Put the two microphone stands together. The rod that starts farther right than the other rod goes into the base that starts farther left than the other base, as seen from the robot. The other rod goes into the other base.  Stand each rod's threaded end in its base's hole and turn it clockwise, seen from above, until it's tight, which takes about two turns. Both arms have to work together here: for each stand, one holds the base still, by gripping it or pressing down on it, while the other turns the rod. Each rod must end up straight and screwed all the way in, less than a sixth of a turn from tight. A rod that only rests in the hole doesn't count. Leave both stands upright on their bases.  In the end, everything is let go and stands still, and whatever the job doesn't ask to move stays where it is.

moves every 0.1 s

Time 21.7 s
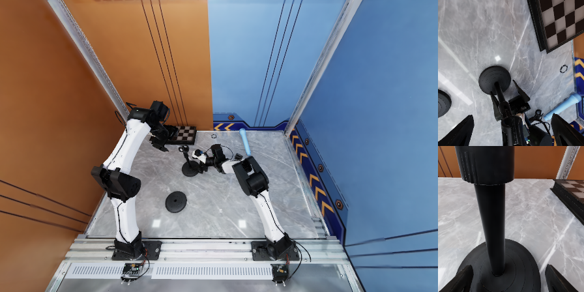C550 R456688374405529508507496600078 L438643379510595529541470586086

R497519490495494497500 L520520496496483515500
R498511493497496498500 L516518492496487512500
R499507496498497499500 L515516492497491509500
R499506497499497500500 L511514493497493507500
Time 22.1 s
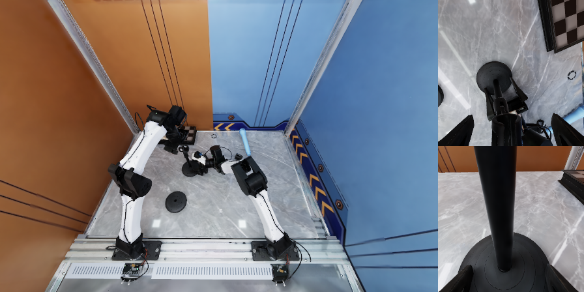C550 R456691373405532505505499600078 L447648377500596527536475590086

R499506497 L510513492497495506500
R499506497 L508513493496496505500
R499508497498498500500 L509512493497498504500
R499508497498498499500 L507511494497498504500
